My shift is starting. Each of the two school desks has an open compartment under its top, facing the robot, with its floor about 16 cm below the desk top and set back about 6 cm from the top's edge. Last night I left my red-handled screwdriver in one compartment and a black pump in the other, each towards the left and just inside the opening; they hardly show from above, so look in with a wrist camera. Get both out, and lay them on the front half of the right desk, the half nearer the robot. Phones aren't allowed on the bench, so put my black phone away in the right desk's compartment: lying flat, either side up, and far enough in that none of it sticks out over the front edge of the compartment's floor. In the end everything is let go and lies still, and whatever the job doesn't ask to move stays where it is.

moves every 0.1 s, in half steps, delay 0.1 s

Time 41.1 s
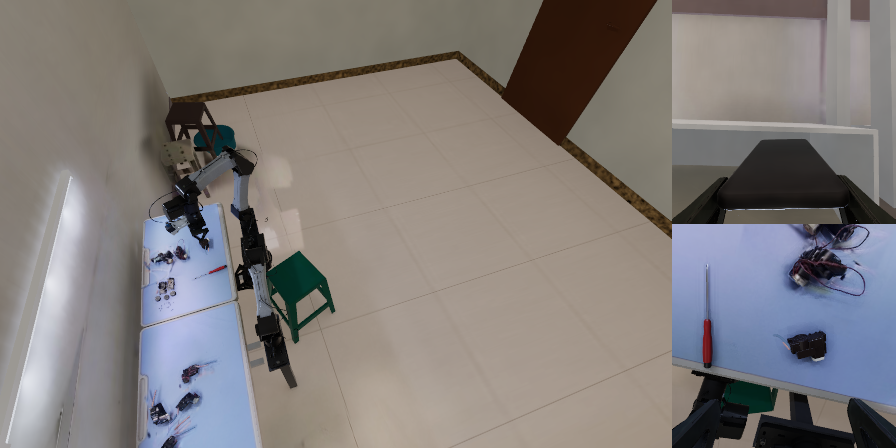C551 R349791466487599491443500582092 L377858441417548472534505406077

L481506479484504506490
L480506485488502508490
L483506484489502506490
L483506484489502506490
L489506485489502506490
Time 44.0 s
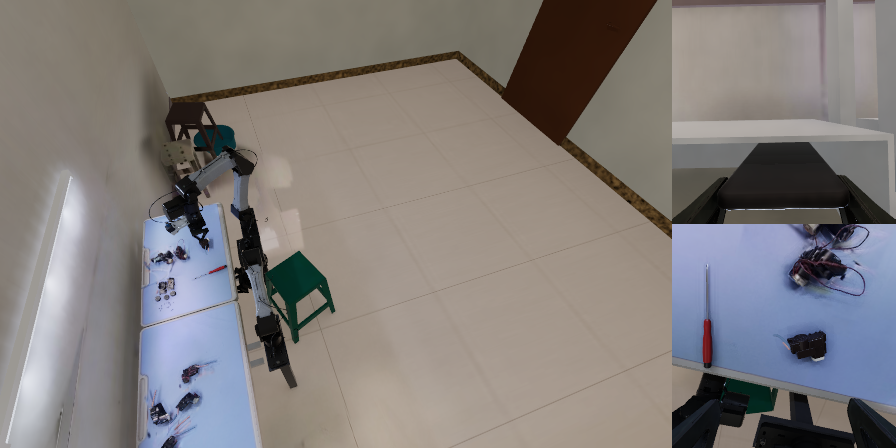C551 R349791466487599491443500582092 L371860438415543471532500405077

L451502477
L448502465491500496490
L451502462487502495490
L463516469487504495490
L472532475488506493490
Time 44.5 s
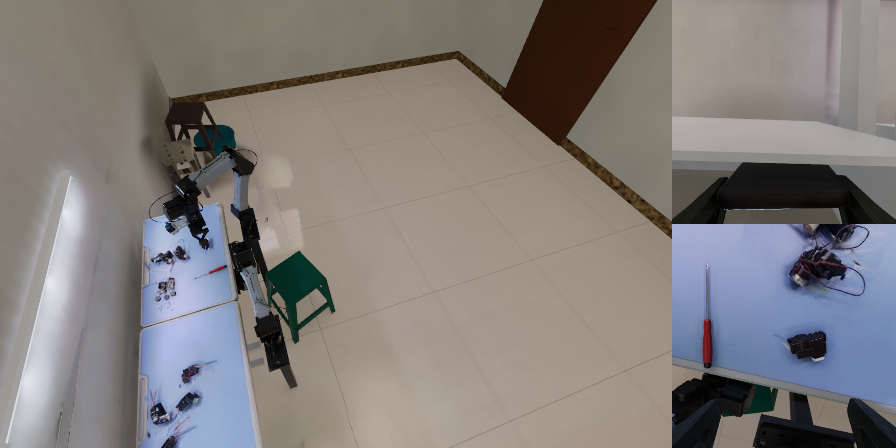C551 R349791466487599491443500582092 L361860436414542471534505406077

L489532480488506493490
L501530477487504490490
L507520483491504492490
L505512489496502494490
L505510489496502494516
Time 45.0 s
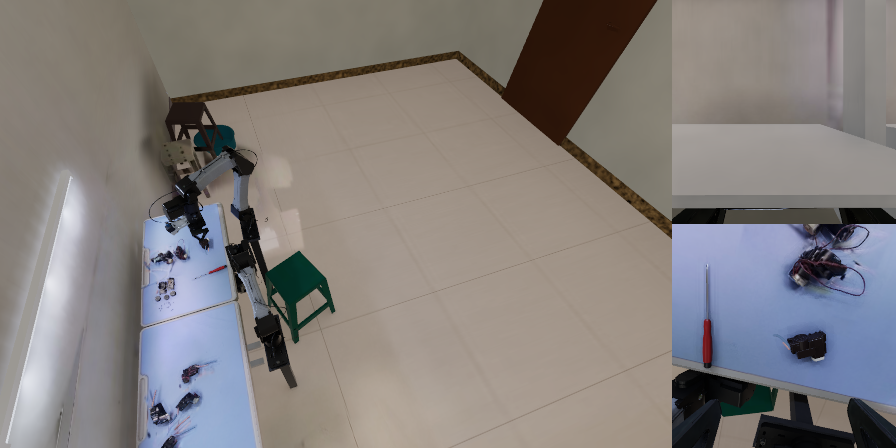C551 R349791466487599491443500582092 L358863435414542471533501405077

L505510489498502495516
L505510489498500495514
L504510491
L502508494
L503508497
